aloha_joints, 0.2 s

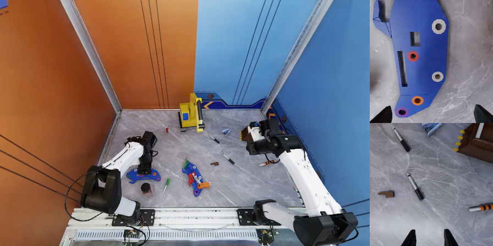R joints 6 67 70 -65 -1 -2, 267 -274 219, 47 6 -88, 14 -99 0, 30. L joints -13 85 55 -59 -5 -106, 238 267 70, 3 9 -100, 100 7 4, 88. Camera -128 55 874, 65 0 -76, 0 -100 0
[-0.227, 1.482, 0.968, -1.037, -0.085, -1.858, 0.92, 0.106, 1.171, 1.225, -1.135, -0.021, -0.036, 0.32]

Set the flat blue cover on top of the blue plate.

[-0.220, 1.476, 0.930, -1.067, -0.181, -1.843, 0.91, 0.106, 1.171, 1.225, -1.135, -0.021, -0.036, 0.32]
